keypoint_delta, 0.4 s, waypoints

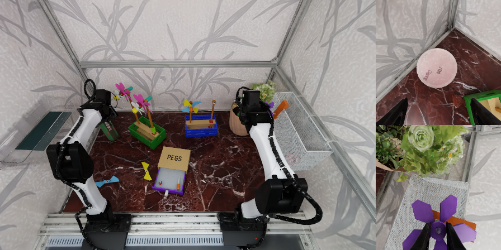R 349 525 531, 68 41 60, 32 -91 26, 21. L -467 649 599, -48 74 47, 72 2 69, 79. Camera 878, 0 76 65, 100 0 0

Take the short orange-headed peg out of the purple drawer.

R509509501505480508492517498 L535527442525496511500496526
